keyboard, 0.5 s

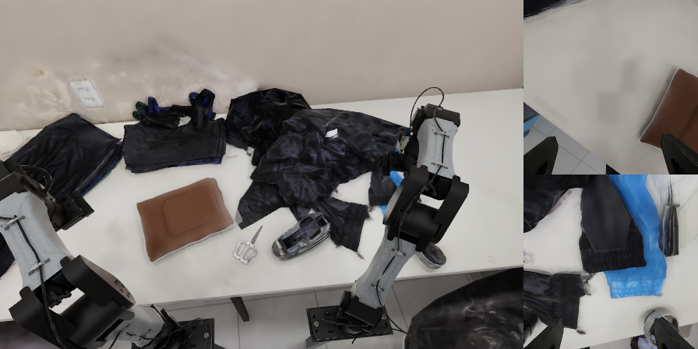R 384 696 455, 3 100 1, 98 -2 -21, 79. L -494 625 291, -23 95 22, 69 0 72, 89. Camera 837, -2 82 57, 100 3 0

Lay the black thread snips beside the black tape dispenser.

R> d51 f9 w17 q3
